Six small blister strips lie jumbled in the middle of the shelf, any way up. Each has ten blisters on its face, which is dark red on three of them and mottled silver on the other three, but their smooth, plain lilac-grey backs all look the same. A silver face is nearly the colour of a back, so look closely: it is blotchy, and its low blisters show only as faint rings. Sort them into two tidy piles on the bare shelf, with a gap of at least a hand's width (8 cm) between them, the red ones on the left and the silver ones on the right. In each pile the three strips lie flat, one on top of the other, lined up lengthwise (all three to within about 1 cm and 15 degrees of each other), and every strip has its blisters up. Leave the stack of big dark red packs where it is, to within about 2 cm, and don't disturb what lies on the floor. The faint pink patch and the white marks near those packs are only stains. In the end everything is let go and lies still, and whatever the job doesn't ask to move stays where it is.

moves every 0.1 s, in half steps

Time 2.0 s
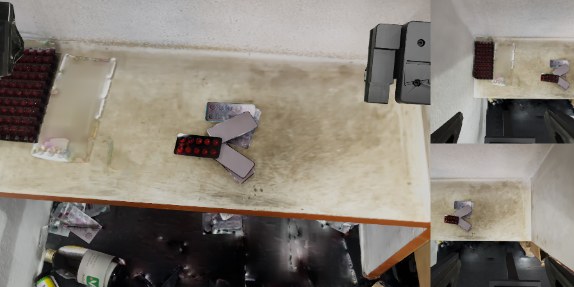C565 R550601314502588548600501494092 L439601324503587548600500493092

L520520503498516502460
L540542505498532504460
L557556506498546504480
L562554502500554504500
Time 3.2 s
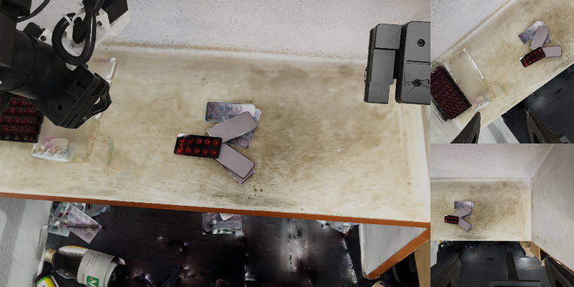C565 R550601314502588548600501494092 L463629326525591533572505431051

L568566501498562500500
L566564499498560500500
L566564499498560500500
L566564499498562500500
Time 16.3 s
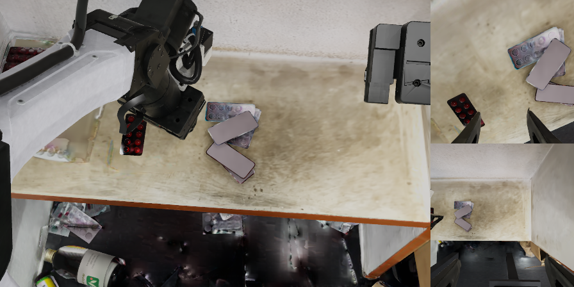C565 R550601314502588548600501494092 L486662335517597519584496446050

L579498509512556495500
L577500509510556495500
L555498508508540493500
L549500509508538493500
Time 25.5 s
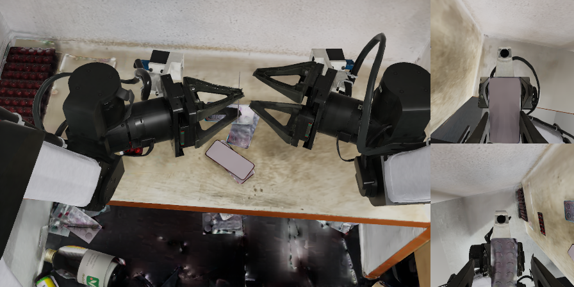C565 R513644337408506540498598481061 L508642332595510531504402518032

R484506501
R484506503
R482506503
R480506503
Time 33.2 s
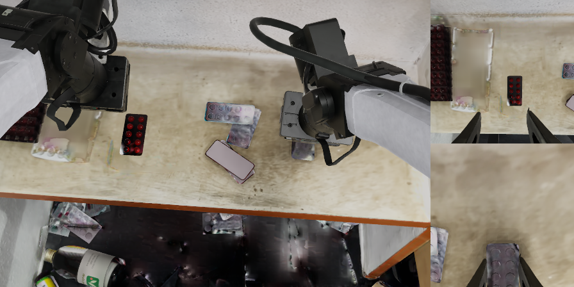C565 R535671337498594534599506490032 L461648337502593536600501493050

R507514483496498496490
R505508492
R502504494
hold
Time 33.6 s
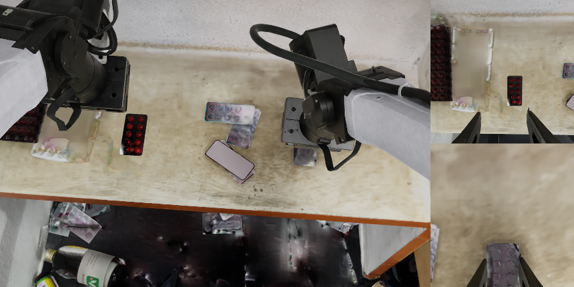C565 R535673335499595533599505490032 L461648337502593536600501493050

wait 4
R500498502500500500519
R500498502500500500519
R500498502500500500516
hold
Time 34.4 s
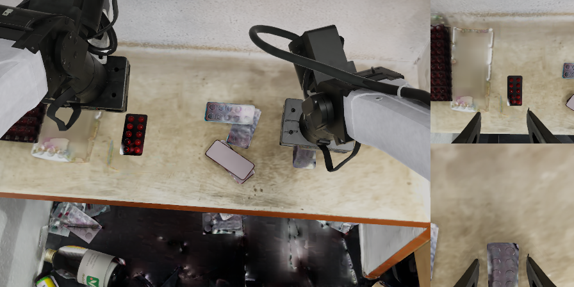C565 R535673335499595532599505490050 L461648337502593536600501493050

hold
hold
R500478502
R500458502
R493444511504486502500
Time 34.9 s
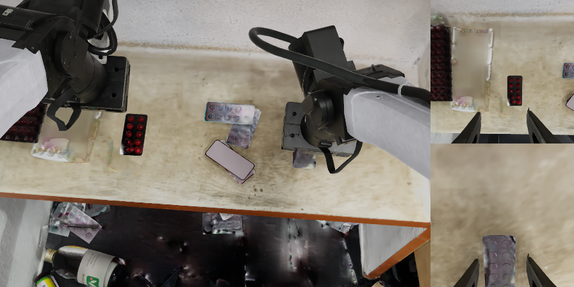C565 R536673332500596528600502491050 L461648337502593536600501493050

R482434523512470503500
R470432530514456505500
R460438529512448505500
R454448527511444507500
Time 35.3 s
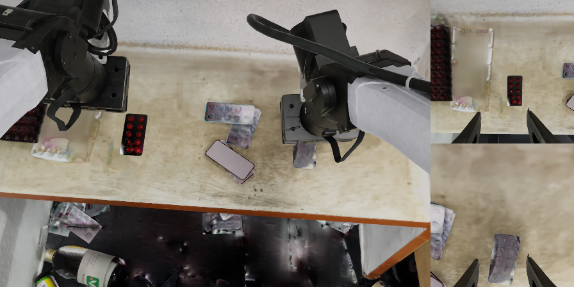C565 R534668335497596529600501507050 L461648337502593536600501493050

R450454526509442507500
R445462522509442507500
R443470522506442506500
R443482518504440504500
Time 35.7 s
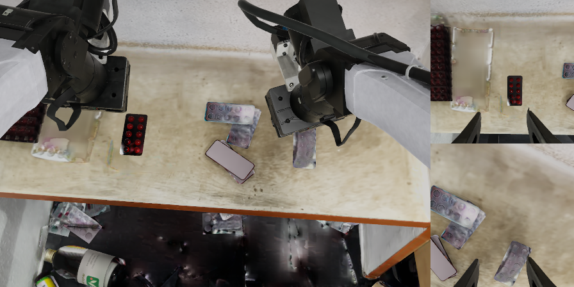C565 R528663338488594531594501534050 L461648337502593536600501493050

R443488518502440504500
R443490518502440506500
R443488520502442506500
R443490518504442506500
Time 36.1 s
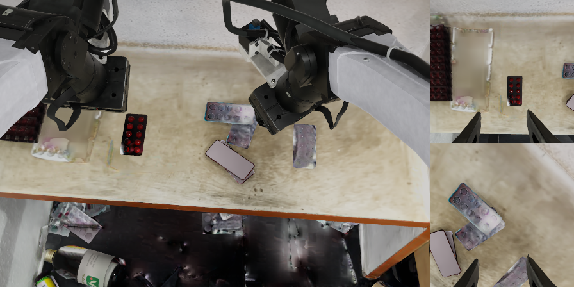C565 R521663341480595525579501561050 L461648337502593536600501493050

R443490518504442506500
R445494516502440506500
R445496516503440508500
R445500516505440508500
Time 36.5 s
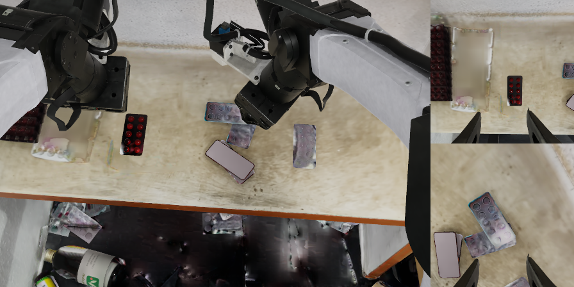C565 R514664343474595518559501581050 L461648337502593536600501493050

R445500514505442508500
R457496511503458508500
R461498511503460508500
R465500510503462508500
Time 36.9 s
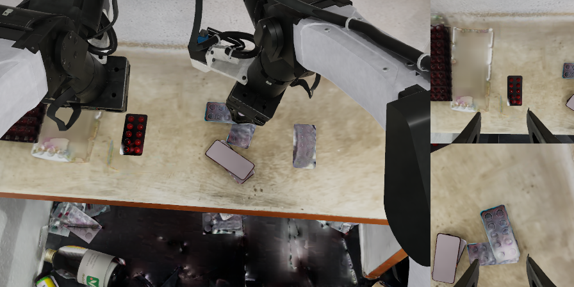C565 R510666345471595512539500592050 L461648337502593536600501493050

R464504508503464508500
R470500504501472508500
R474500504501476508500
R476502506501476508500
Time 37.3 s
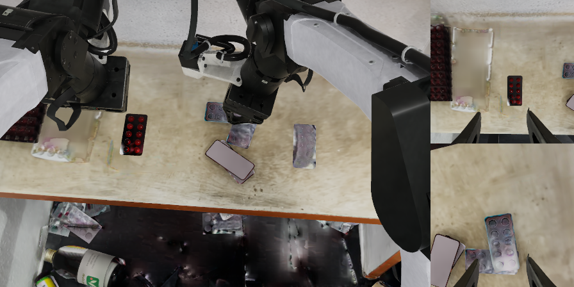C565 R507667345470595509528500596050 L461648337502593536600501493050

R476506506501474508500
R476508504501474508500
R478506504501476508500
R480498503499484508500
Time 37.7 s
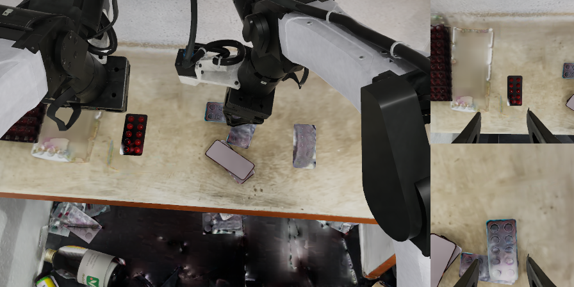C565 R506670345469595505515499599050 L461648337502593536600501493050

R482494503499490508500
R482490503499494510500
R484492503499496510500
R484492503499498508500
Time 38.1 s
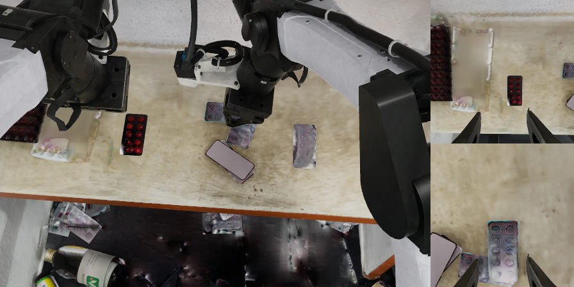C565 R506670346468595505513499599050 L461648337502593536600501493050

R484492503499498508500
R488494503498498506500
R492496499
R496500498
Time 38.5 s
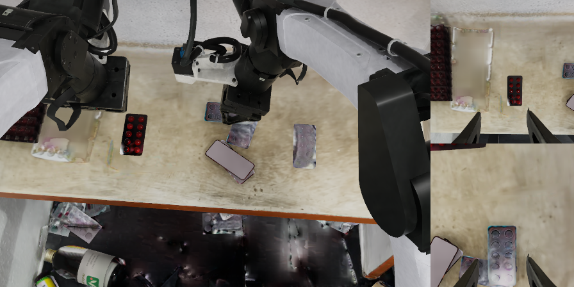C565 R504669346466594504512500599050 L461648337502593536600501493050

hold
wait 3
R500508500
R498512500
R498518500
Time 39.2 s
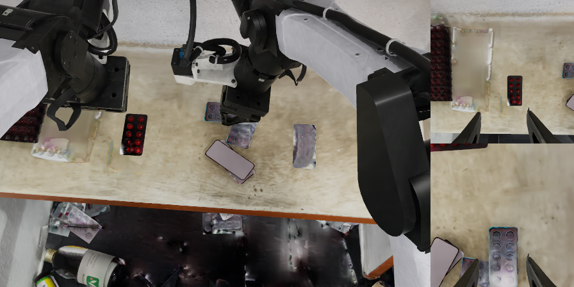C565 R504670346465594503512501599050 L461648337502593536600501493050

R498522500500502500500
R498524498
R500526494
R503526490
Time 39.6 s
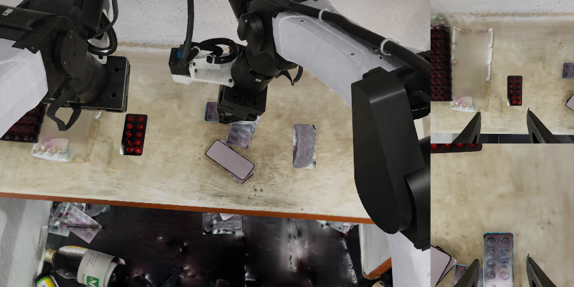C565 R502671347464593505511499599050 L461648337502593536600501493050

R505524488496504498500
R507520485494504498500
R507518485494504498500
R507518487494504498500
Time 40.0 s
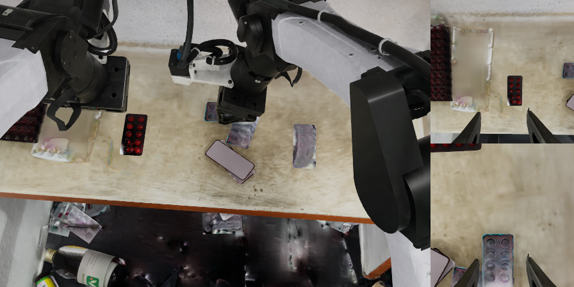C565 R502671347464593505511499599050 L461648337502593536600501493050

R507518487494504498500
R505514490
R504508494
R502504498
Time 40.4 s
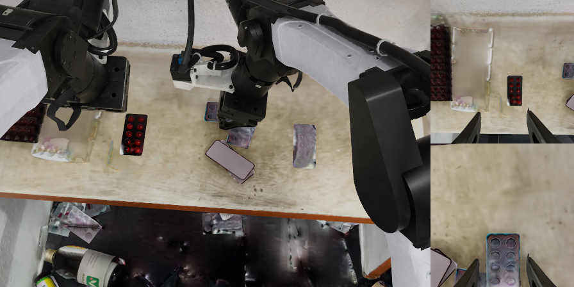C565 R503673346465594504512501599050 L461648337502593536600501493050

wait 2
R502502498
R504502498
R502502498
R502502498
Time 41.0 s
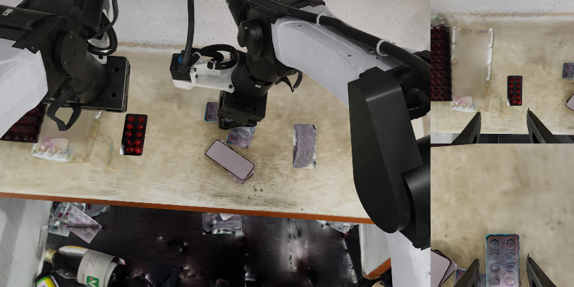C565 R503673346465593504513501599050 L461648337502593536600501493050

R502502498500500498460
R504502498500500498460
R504502500500500498467
R504502500500500498467
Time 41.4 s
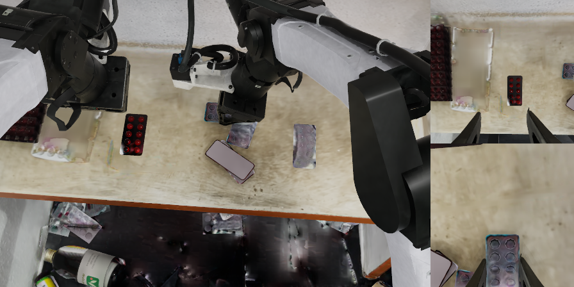C565 R503673346464593503513501599034 L461648337502593536600501493050

R504502500500500498467
R504502500
R504502500
R504502500
R504502500
R504502500
R504502500
R504502500
R504502500
R504484500
R504466500
R510440499
R512416503
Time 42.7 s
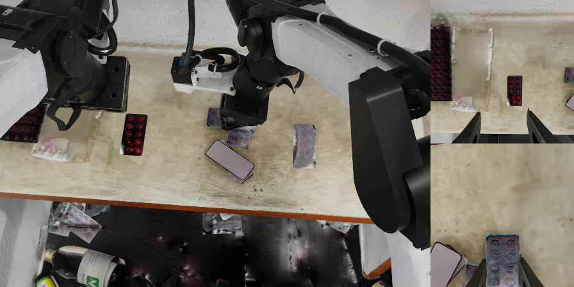C565 R504673342466594498513507599034 L461648337502593536600501493050

R517412513512516503490
R518408523520530505490
R529416520520544505490
R539434511514552503490
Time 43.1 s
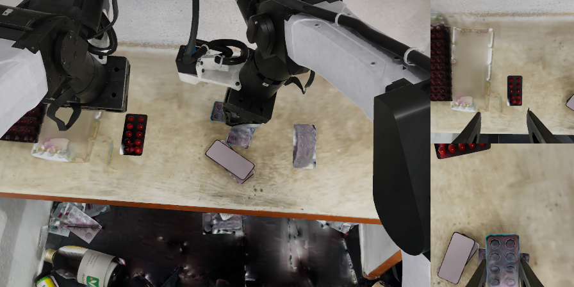C565 R506666342465594504522504597034 L461648337502593536600501493050

R544452505510556501490
R546458503510558501490
R546456505510560501490
R547454507510560503490
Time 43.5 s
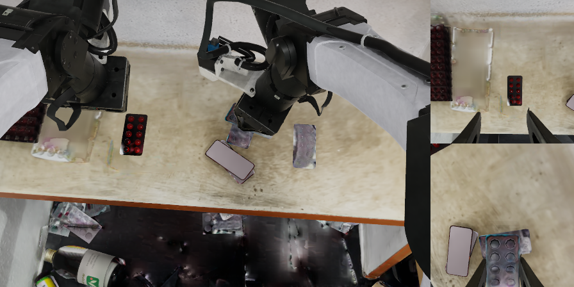C565 R512665339468594515550503586034 L461648337502593536600501493050

R547456509512560503490
R547458507512560501490
R546462505510560501490
R549462507512560501490
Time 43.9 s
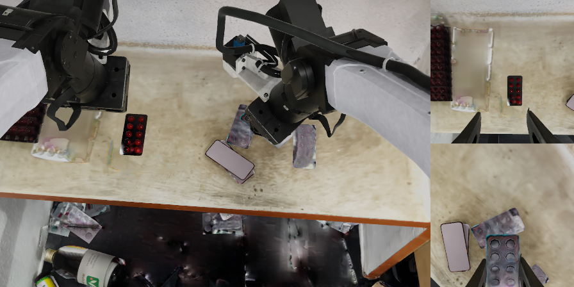C565 R518664336474594524572503569034 L461648337502593536600501493050

R551464509512560501490
R551466509512562501490
R549468509512562501490
R551470507512562501490
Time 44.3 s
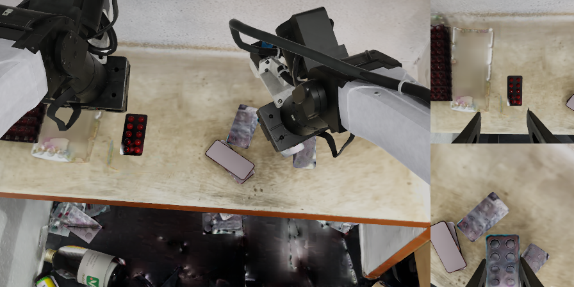C565 R524665334481594530588503547034 L461648337502593536600501493050

R551472509514562501490
R551474511514562501490
R549478511514562501490
R547482511514562501490
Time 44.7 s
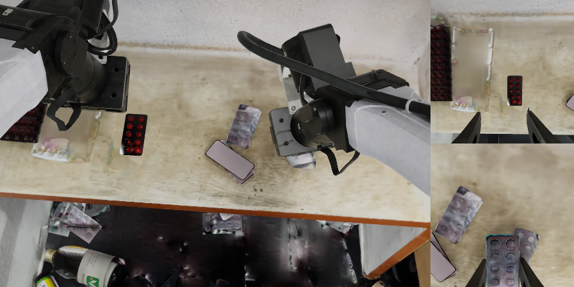C565 R530667331491594534598502521034 L461648337502593536600501493050

R541488513514562499490
R533490516516558499490
R525484518516544499490
R517488515512530499490
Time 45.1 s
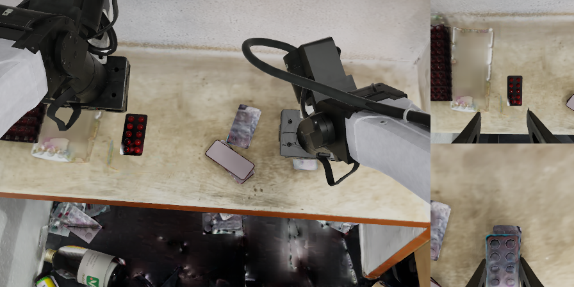C565 R534670331500593537600502495034 L461648337502593536600501493050

R509490517512516497490
R505494516510508497490
R505498514508504495490
R505502512508502495490
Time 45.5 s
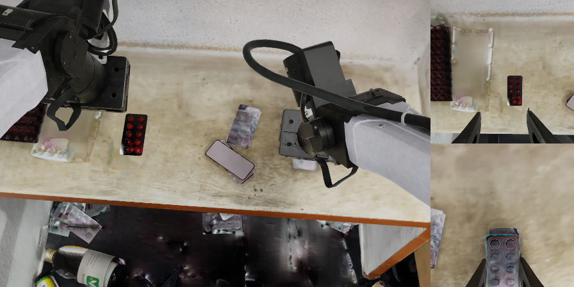C565 R535671331501592539600503491034 L461648337502593536600501493050

R503504512508502495490
R503500512506502496490
R503492512506502496490
R503490512506502496490
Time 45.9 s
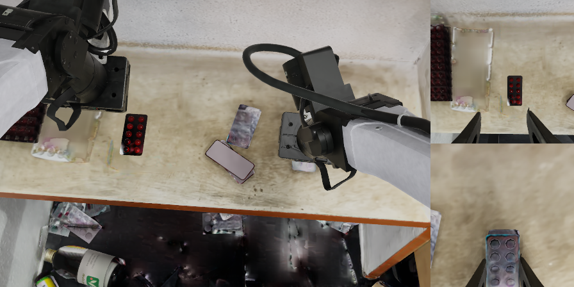C565 R535673331501592540600503491034 L461648337502593536600501493050

R503490512506502496490
R503490512506502496490
R503490512506502496490
R503490510506502496490
R503490510
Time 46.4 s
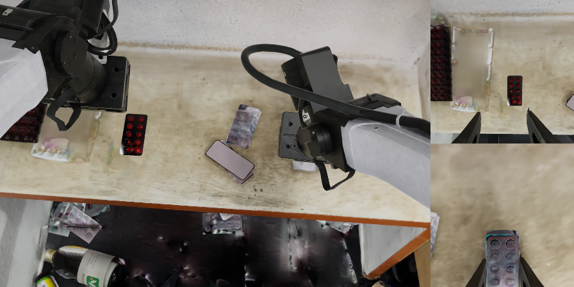C565 R535672332503591540599501490034 L461648337502593536600501493050

R501492508
R499492508
R498492506
R498494506
